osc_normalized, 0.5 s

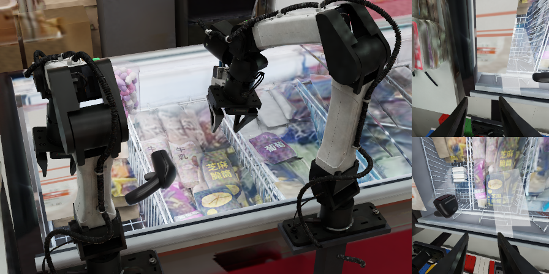R 266 -89 527, 15 20 -97, 0 -98 -20, 49. L 230 274 522, 14 17 -97, 1 -99 -17, 50. Camera -874 312 1351, 78 -25 -58, -30 -95 0

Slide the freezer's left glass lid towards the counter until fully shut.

[-0.011, 0.020, 0.126, 0.020, -0.088, -0.005, -0.07, 0.008, 0.009, 0.125, 0.014, -0.114, -0.017, -0.06]
